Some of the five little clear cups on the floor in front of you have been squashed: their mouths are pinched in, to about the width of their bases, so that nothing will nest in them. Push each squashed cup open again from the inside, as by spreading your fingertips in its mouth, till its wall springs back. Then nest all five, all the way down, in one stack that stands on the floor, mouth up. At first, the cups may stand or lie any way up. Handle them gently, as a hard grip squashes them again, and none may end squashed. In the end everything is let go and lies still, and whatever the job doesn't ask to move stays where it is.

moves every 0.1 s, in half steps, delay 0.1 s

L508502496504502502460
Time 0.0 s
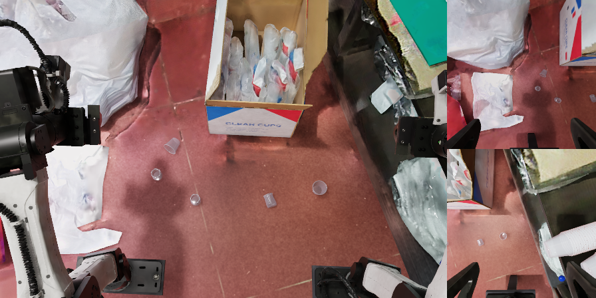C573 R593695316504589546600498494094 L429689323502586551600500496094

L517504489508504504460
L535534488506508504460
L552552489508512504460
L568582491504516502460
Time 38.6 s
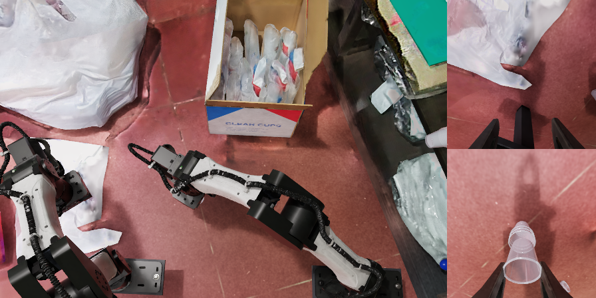C573 R480783306496600502553500585036 L410755295499600501584500554055

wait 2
R504510496500500498500
R510522492498498494500
R510522492498498494500
R508518492
R504506494
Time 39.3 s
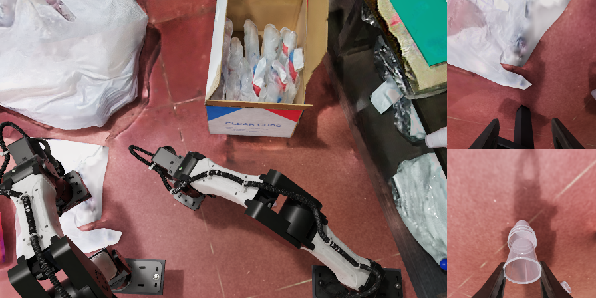C573 R481785305498600501552500585036 L410755295499600501584500554055

R502502496
R502502496
R504502498
R508510498498500498500
R510518496498502496500
R506526498
R500534502
R498536502498502496500
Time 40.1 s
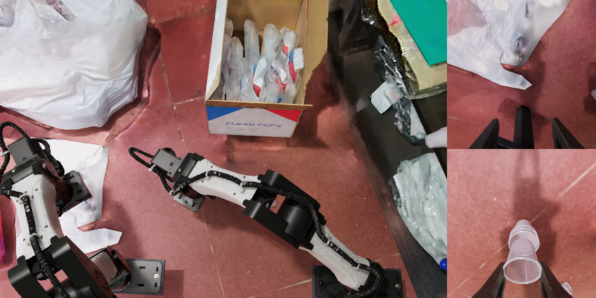C573 R481787304500600500552500586036 L410755295499600501584500554055

R492530506498502498500
R486516509
R485506511
R488500509502502502529
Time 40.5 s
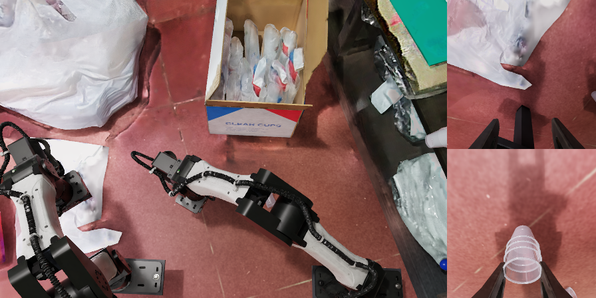C573 R482793303503600498552500586036 L410755295499600501584500554055

R488500509502502502529
R488500509502502502516
R492500506
R494500504
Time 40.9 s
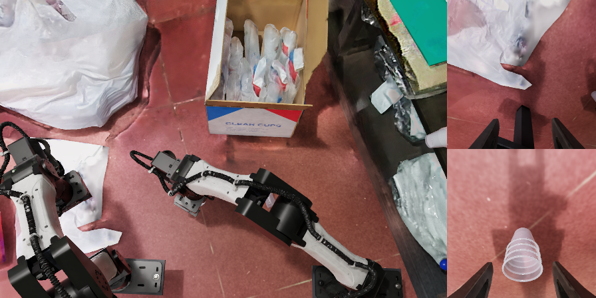C573 R481793304503600498552500586064 L410755295499600501584500554055

R496500504
R492464506502500504500
R486430509504500508500
R517416511504520510500
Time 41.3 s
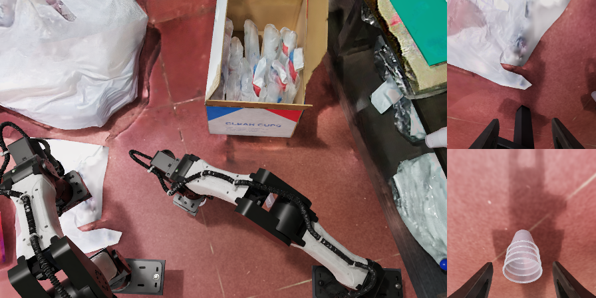C573 R481792304502600499552500586064 L410755295499600501584500554055

R543406516507538514500
R589418520509554518490
R618442532511566521490
R640474537511572519494
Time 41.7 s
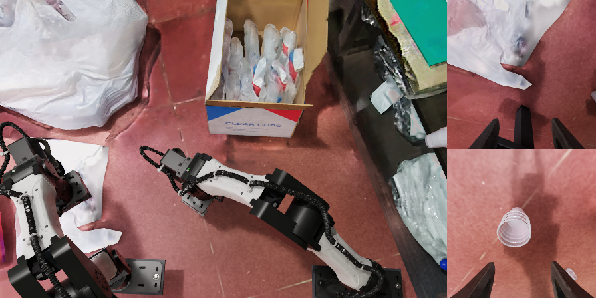C573 R491784303502600499563500578058 L410755295499600501584500554055

R642494535513572519500
R626500532513564517500
R610502529515558517500
R583504526515546515500
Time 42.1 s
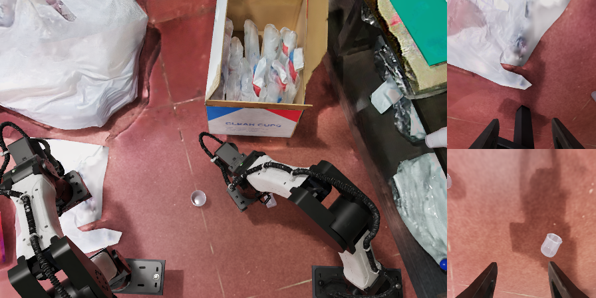C573 R519787303503600497585499552055 L410755295499600501584500554055

R569510519511538511500
R542524504494522502500
R524536493478512495500
R506538498478508495500
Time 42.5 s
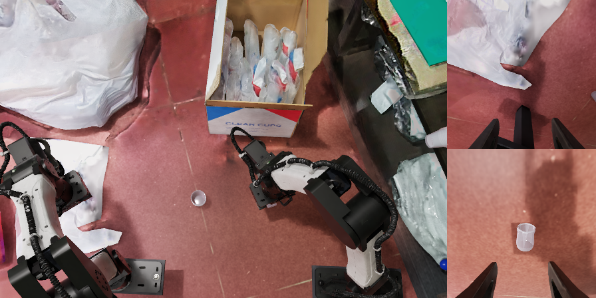C573 R530791304503600496593498537055 L410755295499600501584500554055

R500534500478506495500
R502512498486504501500
R502498496490504502500
R506494492492504502500
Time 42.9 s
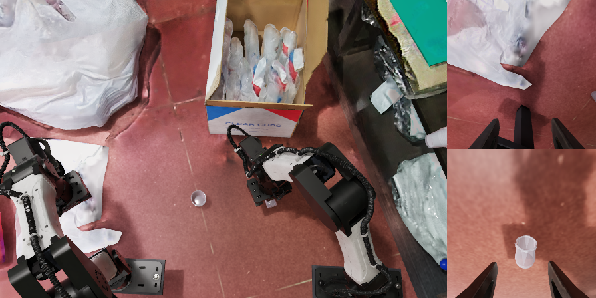C573 R530796305506599490593498536055 L410755295499600501584500554055

R507494490492504502500
R505494490492504502500
R505496490494504502500
R506496492494502502500
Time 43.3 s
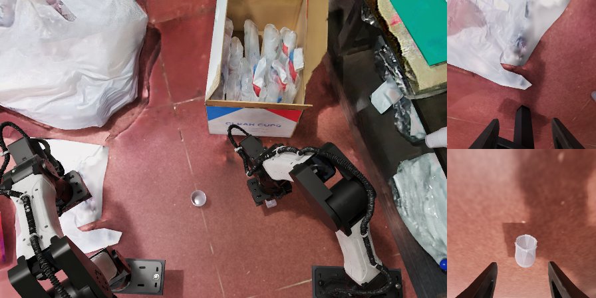C573 R530796305506599488593498535055 L410755295499600501584500554055

R504496494
R504496496
R502496498
hold
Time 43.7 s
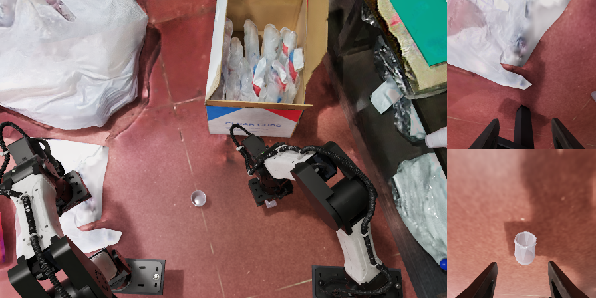C573 R531796304505599486594500534055 L410755295499600501584500554055

hold
hold
R507506488486500495500
R515514475469500488500
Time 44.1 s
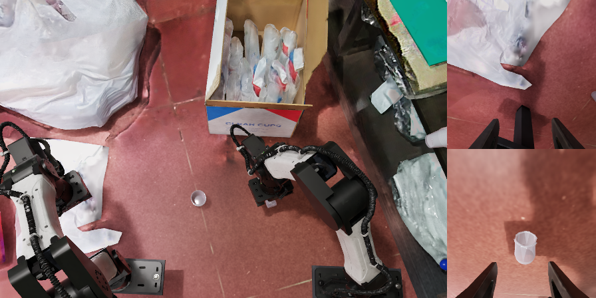C573 R531796304505599485594500535055 L410755295499600501584500554055

R513528479463500486500
R511540483461502486500
R511540483469502488500
R507538490475502489500
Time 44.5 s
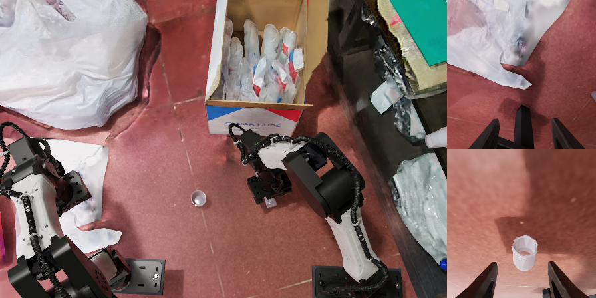C573 R531800304510595471594500534055 L410755295499600501584500554055

R505526490484500493500
R505518490490500495500
R507510488492500496500
R507510488492500496500
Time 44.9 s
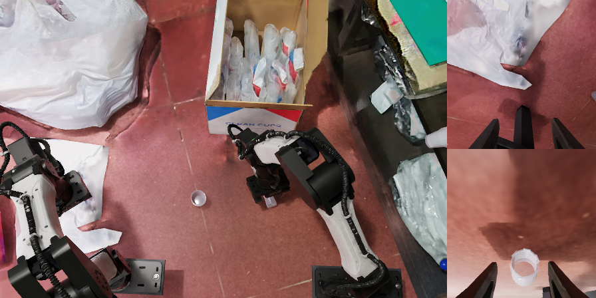C573 R531803304512593466594500534055 L410755295499600501584500554055

R507510488494500496500
R507510490494500496500
R507512490494500496500
R507512490494500496500
R506510492494500496500
R504506496
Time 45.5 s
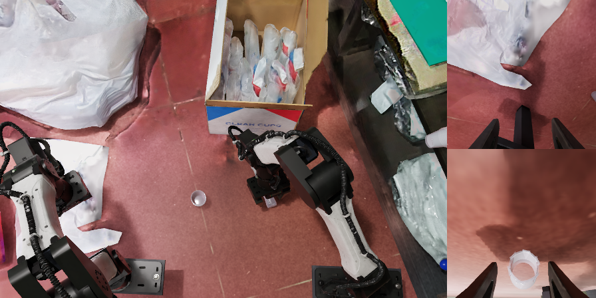C573 R532804303513592464594500534055 L410755295499600501584500554055

R500502500500500500468
R500500500500500500468
R500500498500500500484
R500500498500500500495
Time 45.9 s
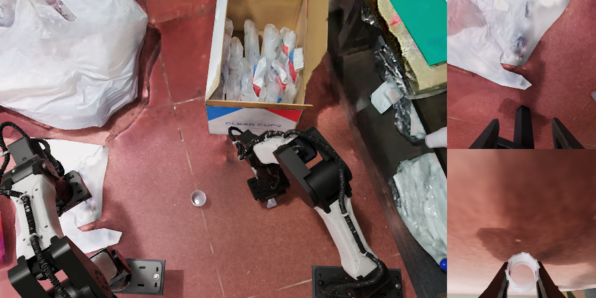C573 R532805302514592463594500534028 L410755295499600501584500554055

R494474506504500502495
R491446512506502504495
R475426525527506511505
R460408540547510518500
R439408555578512530500
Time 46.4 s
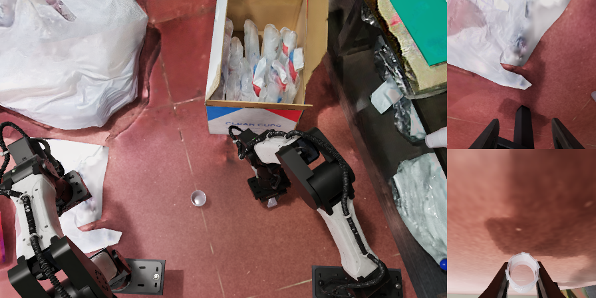C573 R532800302512593465594500533028 L410755295499600501584500554055

R420424574602514539500
R413438572612512540500
R410442579616516544500
R408436583619518548500
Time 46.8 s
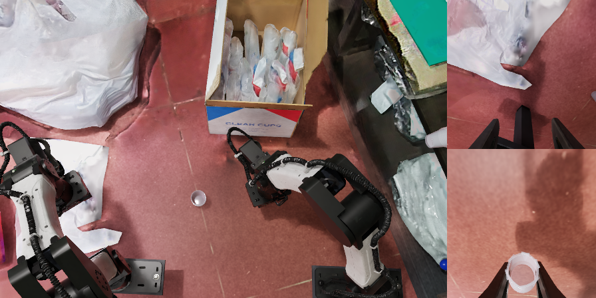C573 R526790303499600499595501532028 L410755295499600501584500554055

R404424585621520554500
R406424581621522554500
R407424573619522556500
R411422564615524560500
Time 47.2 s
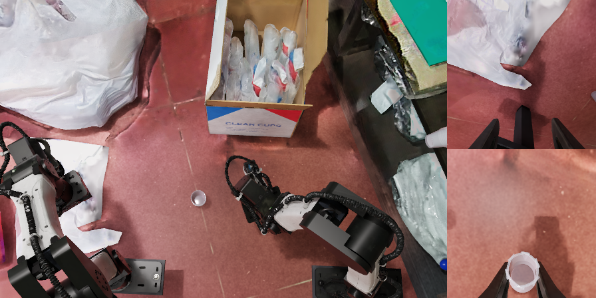C573 R519790303487590541594499533028 L410755295499600501584500554055

R420426550611526563500
R438454533595520549500
R445474517582514538500
R441482515562512535500
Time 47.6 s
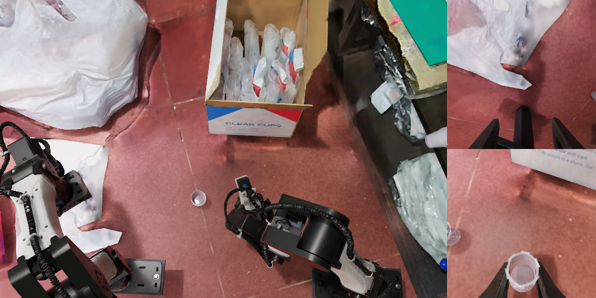C573 R513794304479568571594495533028 L410755295499600501584500554055

R431476523546512538500
R426462538536512542500
R442466533530512539500
R469476520521510529500
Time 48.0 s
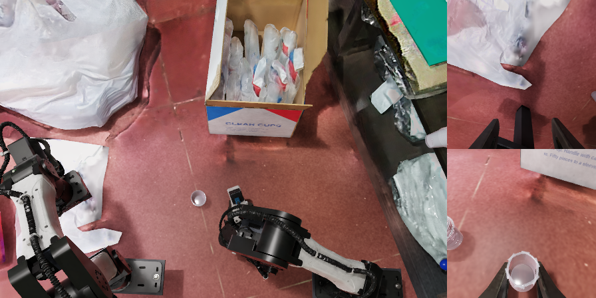C573 R507801304476556579595495532028 L410755295499600501584500554055

R481480513519508523500
R479468513517508523500
R477462513517506523500
R481464511515506519500
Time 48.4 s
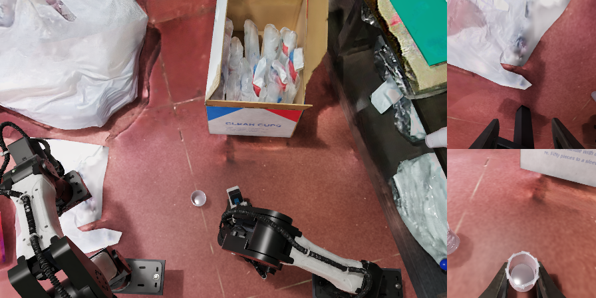C573 R506803305476554581595496531028 L410755295499600501584500554055

R480464509515506519500
R480464509515506519500
R480464509515506519500
R480464509513506519500
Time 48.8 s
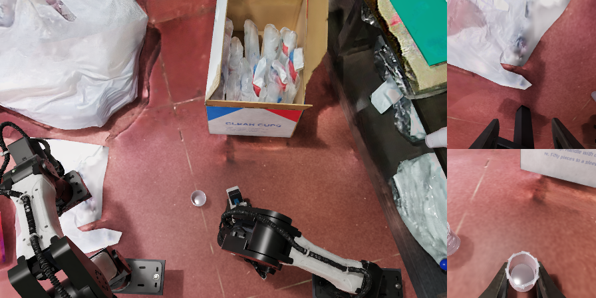C573 R506803305476553582595496530028 L410755295499600501584500554055

R483466511511504517500
R484472509509504516500
R486478507507502514500
R490486504502500510500
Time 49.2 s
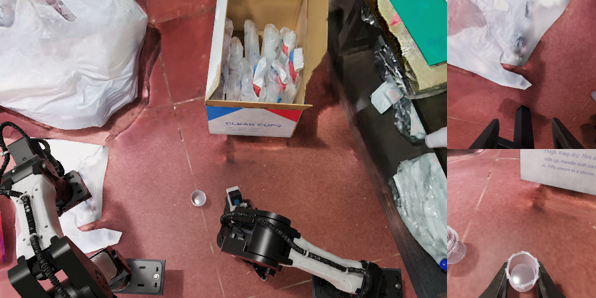C573 R505800306475548584596499529028 L410755295499600501584500554055

R494492502500500506500
hold
hold
hold
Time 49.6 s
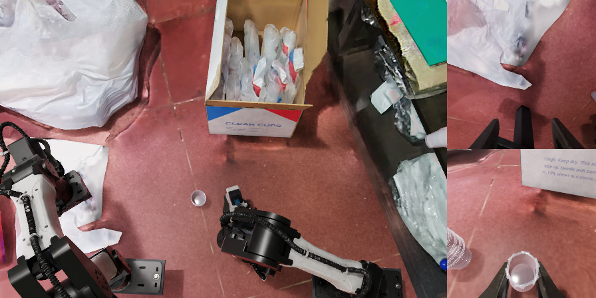C573 R504799306474546585596501528028 L410755295499600501584500554055

R504510496498498498500
R510518492498498494500
R511522489496498492500
R513526487496498490500
R513524489496498492500
R511522489496498492500
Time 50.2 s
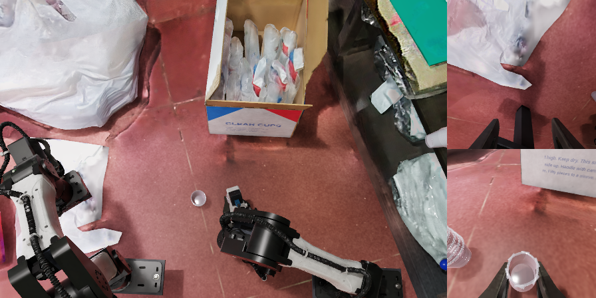C573 R504799306474546585596501528028 L410755295499600501584500554055

R512520491496498492500
R510518492498498494500
R512518491498498494500
R510518492498498494500
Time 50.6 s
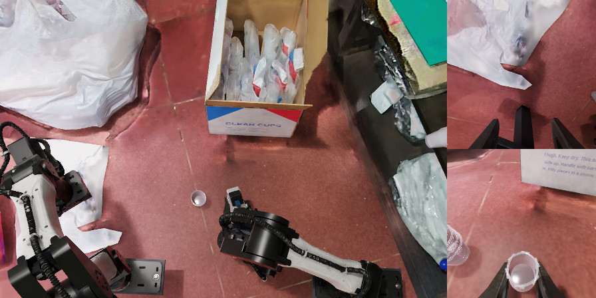C573 R504800306475546585596500529028 L410755295499600501584500554055

R508512494498498496537
R504506496498498498537
R502504498498500498521
R502504498
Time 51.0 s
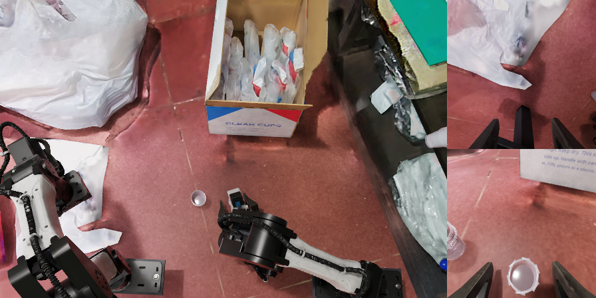C573 R505802305475547585596499529064 L410755295499600501584500554055

R502504498
R502504498
R500480498
R498454500
R503464484469488484500
R506478468441480475500
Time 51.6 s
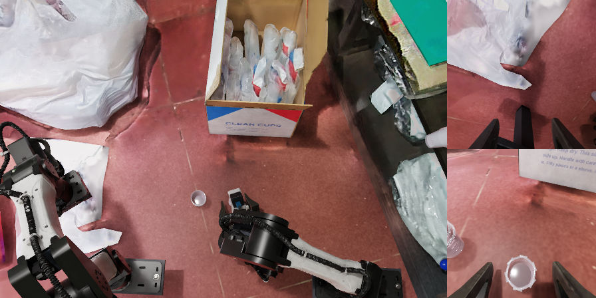C573 R506800304476549583596497529064 L410755295499600501584500554055

R510488461422468466500
R526500459412460456500
R538500458413452450500
R534492458415444448500
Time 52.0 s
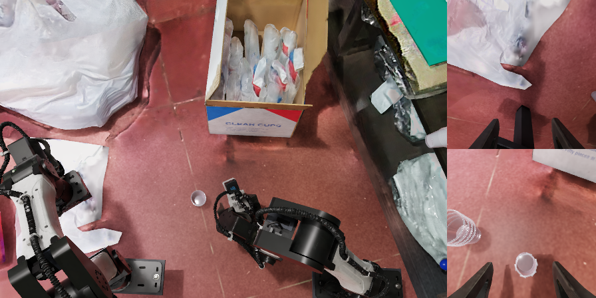C573 R506794302473575561591499541064 L410755295499600501584500554055

R522478465424440452500
R520468469430438453500
R523476471440442455460
R525484471446446457460
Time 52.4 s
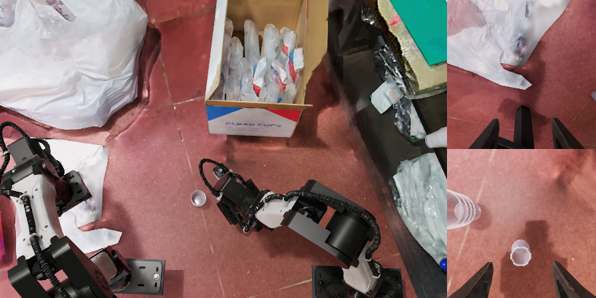C573 R506791304481594529579497561055 L410755295499600501584500554055

R515492481458458466460
R507502490467468474476
R513514487473478479487
R515520489479486485500
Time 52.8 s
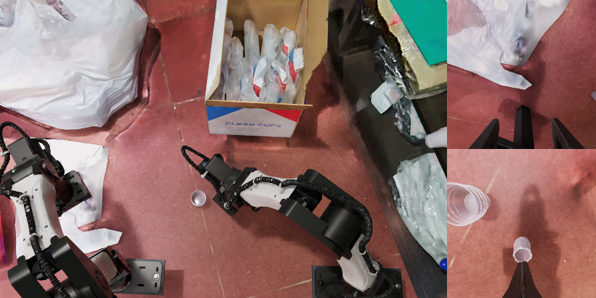C573 R503789305490599513566497575000 L410755295499600501584500554055

R515520489483492489500
R514518491486494491500
R510508496488496495500
R506498498490496497500
